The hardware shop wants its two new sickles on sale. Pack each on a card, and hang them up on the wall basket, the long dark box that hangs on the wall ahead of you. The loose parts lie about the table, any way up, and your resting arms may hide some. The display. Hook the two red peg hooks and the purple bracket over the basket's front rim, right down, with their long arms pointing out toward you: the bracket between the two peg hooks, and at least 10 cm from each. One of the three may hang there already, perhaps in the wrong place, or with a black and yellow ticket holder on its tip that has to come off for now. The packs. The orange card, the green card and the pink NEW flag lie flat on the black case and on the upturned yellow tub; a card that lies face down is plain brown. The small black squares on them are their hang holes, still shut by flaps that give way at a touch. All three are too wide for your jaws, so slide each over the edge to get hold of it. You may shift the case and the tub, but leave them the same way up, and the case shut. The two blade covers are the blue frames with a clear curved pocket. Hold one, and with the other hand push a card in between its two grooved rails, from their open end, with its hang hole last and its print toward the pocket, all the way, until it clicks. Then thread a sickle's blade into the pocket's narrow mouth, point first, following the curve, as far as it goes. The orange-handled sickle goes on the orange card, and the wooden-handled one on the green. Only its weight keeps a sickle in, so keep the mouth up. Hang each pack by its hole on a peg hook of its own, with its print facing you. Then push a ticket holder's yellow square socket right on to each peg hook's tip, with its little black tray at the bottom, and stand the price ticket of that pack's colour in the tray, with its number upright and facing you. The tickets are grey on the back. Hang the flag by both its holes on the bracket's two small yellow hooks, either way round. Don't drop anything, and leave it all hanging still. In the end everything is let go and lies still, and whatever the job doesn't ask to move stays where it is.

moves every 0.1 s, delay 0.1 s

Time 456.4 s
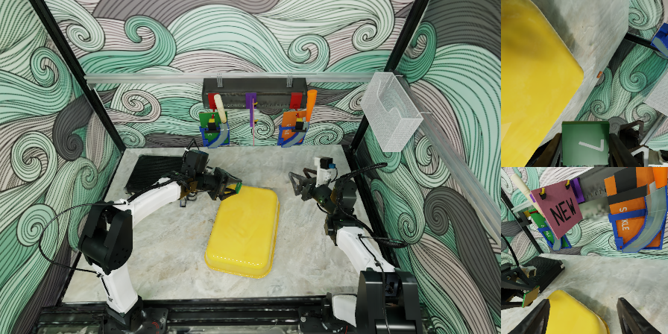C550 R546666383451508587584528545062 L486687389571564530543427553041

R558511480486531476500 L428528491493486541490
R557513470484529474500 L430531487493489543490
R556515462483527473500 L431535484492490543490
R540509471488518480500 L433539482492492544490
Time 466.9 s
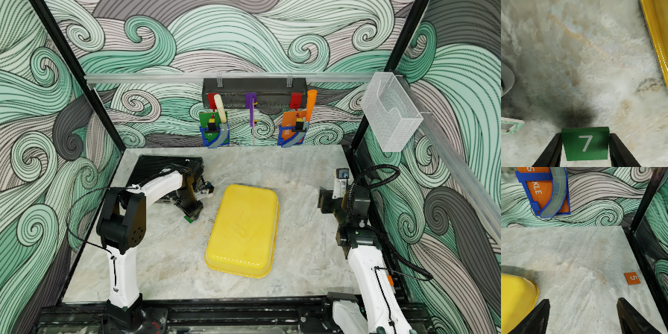C550 R568671371495537593600500505062 L445724372500600500571500429042

L503482504504500498490
L502487504503500499490
L502494502
hold
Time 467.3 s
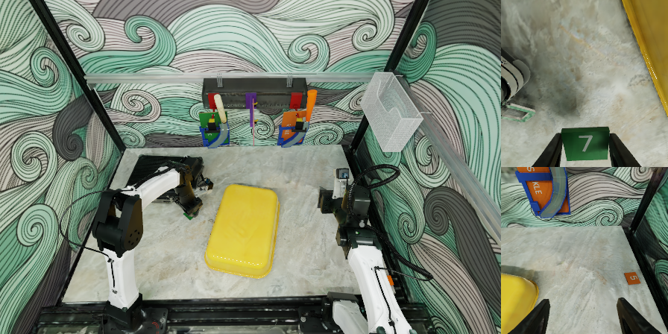C550 R568671371495537593600500505062 L445719373502600504571501429042

L499503499
L500503499
L500503500
L500503500
L500503500
L500503500
L500503500
L500503500
L500503500
L500503500
L500503500
L500503500
L500503500
L500502500
hold
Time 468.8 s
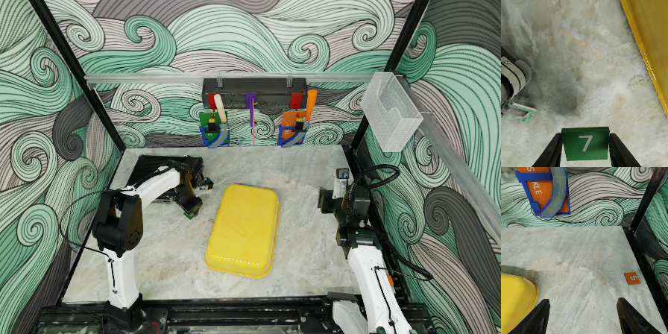C550 R568671371495537593600500505062 L445719373502600503571501429042

hold
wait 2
L507482507511496495490
L514464514522491491490
L519447518532487487490
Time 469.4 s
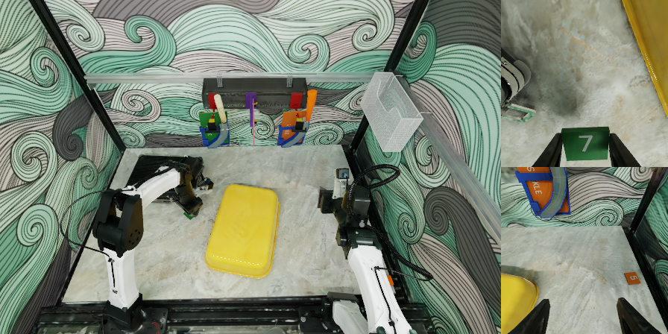C550 R568671371495537593600500505062 L446719373502600505572502430042

L522431525539485484490
L522427531541483482490
L521430533541482482490
L520434532540482482490
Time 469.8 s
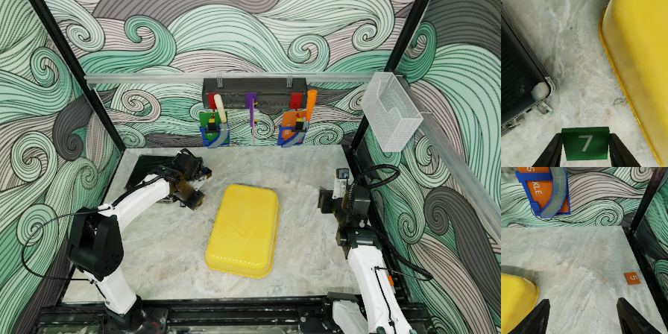C550 R568671371495537593600500505062 L453701379513591538580513442042

L519433531540481482490
L518428532541481481490
L517422533543480480490
L515419532544480479490
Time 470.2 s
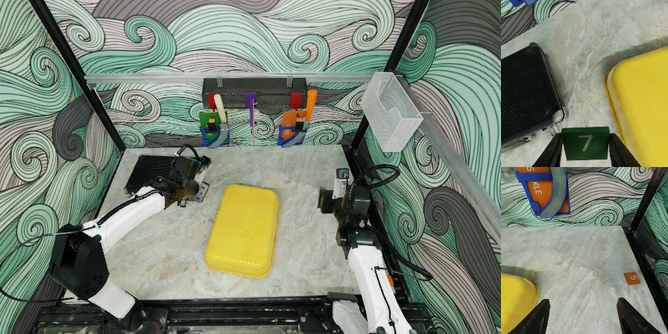C550 R568671371495537593600500505062 L461684388515568572590519462042

L513416531545480479490
L511414529545480478490
L509411527546479477490
L507412526544480478490
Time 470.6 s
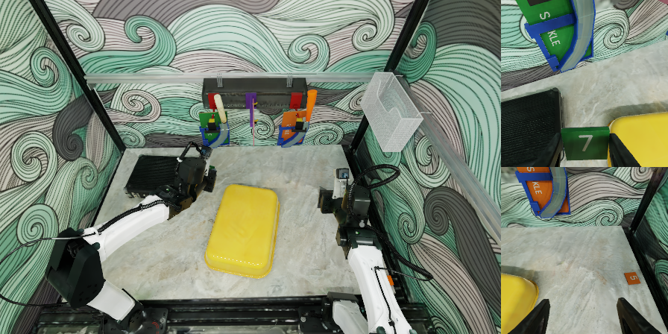C550 R568671371495537593600500505062 L467665396511534593597516483042

L506419525542481479490
L499437531531485484490
L493443536523489488490
L490449525517493490490
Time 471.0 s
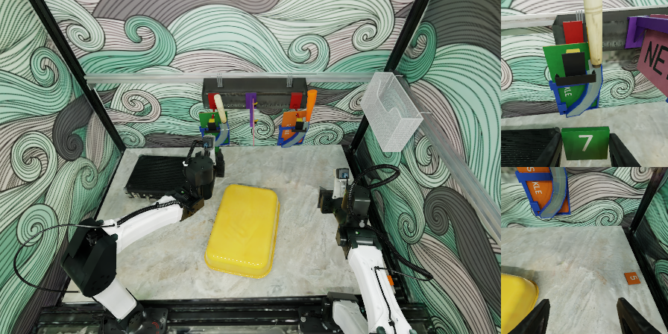C550 R568671371495537593600500505062 L472652406501507600600506498042

L488458513513495493490
L489472503509497495490
L493479501507498497490
L493480501507498497490
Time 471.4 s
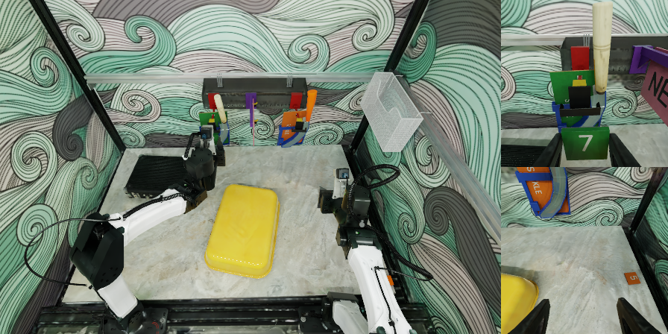C550 R568671371495537593600500505062 L471646409499502600600502501042

L493480501506498497490
L493483501505498498490
L495487500504499498490
L497490500503499499490
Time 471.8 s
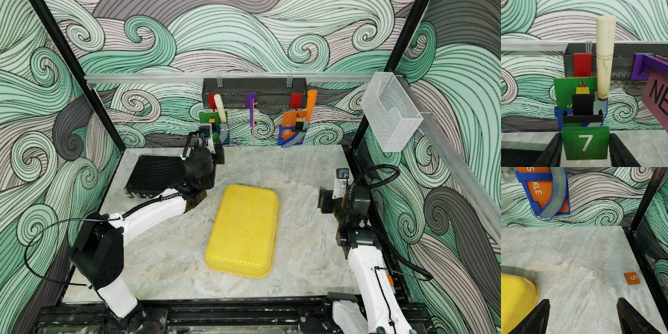C550 R568671371495537593600500505062 L469643410497498600600501503042

L498494499
L499496499
L499497499
L500498499
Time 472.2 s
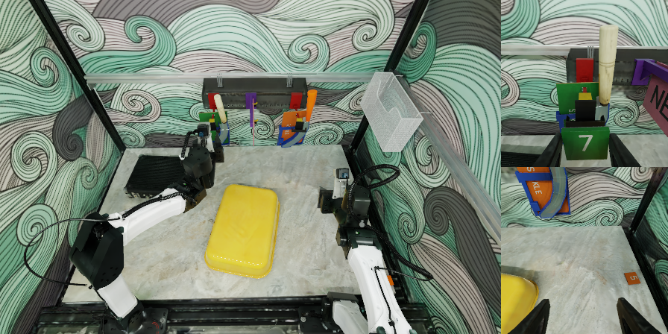C550 R568671371495537593600500505062 L469641410496496600600500504042

L500498499
L500498499
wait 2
L500492502503500502490
L500485505507500503490
L499480509509500504490
L500481513509499504490
L502492517506500504490
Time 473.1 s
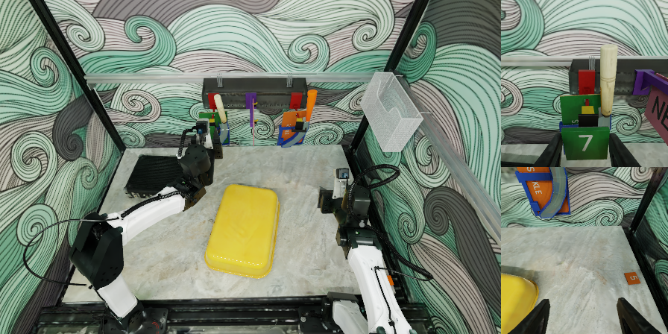C550 R568671371495537593600500505062 L467633411495488599600502506042

L506504519502501504490
L508515518499502504490
L508518517498502503490
L508516516498502503490
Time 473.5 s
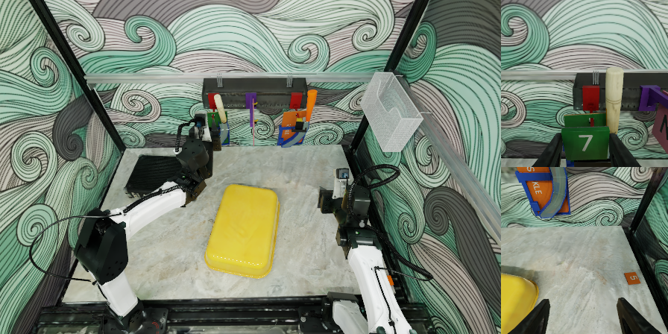C550 R568671371495537593600500505062 L467631415493484599600503507042

L508515514498502502490
L508515514498502502490
L508516514498503502490
L508517512497503502490
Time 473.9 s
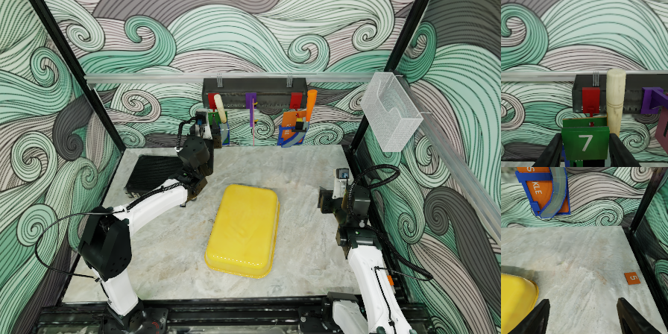C550 R568671371495537593600500505062 L467630417493483598600503507042

L507518510497503502490
L508518508497502502490
L508518508497502502490
L508518508497502502490
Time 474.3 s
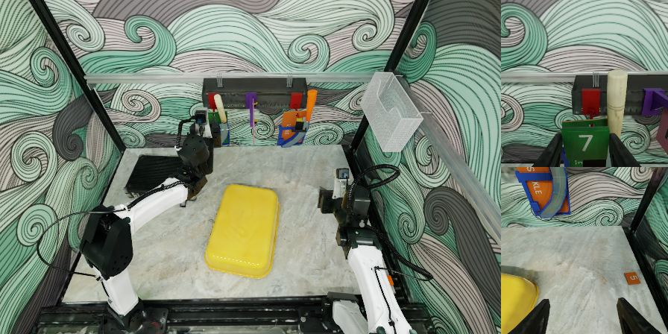C550 R568671371495537593600500505062 L467630418494483598600503507042

L508518507497502502490
L507516506497502502490
L504510503
L502504501
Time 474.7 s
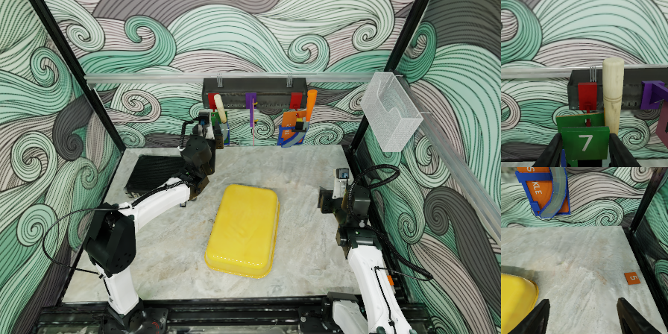C550 R568671371495537593600500505062 L469634420495485599600505505042

L500502500
hold
hold
L499502500
L500502500
L500502500
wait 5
L500501501
L500501502
L500501502
L500500502
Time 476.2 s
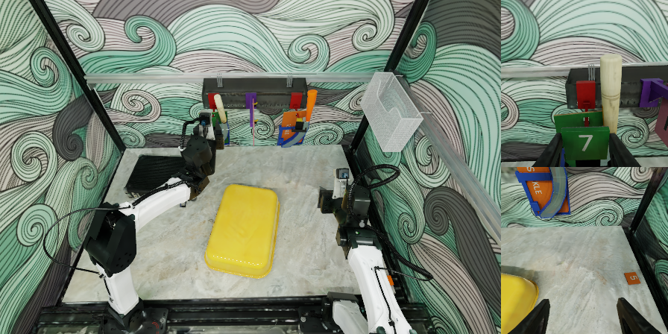C550 R568671371495537593600500505062 L469635420496486599600505505042

L500500502
L499499502
L499499502
hold
